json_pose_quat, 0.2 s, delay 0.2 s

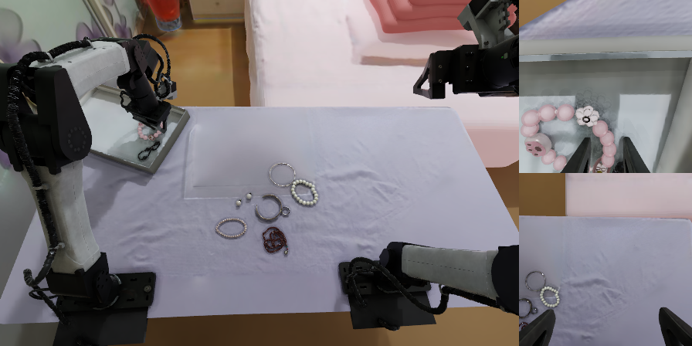R 281 -356 309, 50 -2 -87, 0 -100 2, 94. L 432 252 20, -3 0 -100, -42 -91 1, 29. Camera -32 -6 617, 45 -5 -89, -5 -100 3
{"right": {"position": [0.281, -0.356, 0.309], "rotation": [0.009, 0.966, 0.000, 0.257], "gripper": 0.094}, "left": {"position": [0.432, 0.252, 0.020], "rotation": [0.003, 0.977, -0.213, -0.013], "gripper": 0.029}}

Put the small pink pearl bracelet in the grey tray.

{"left": {"position": [0.424, 0.251, 0.047], "rotation": [0.002, 0.976, -0.218, -0.028], "gripper": 0.030}}
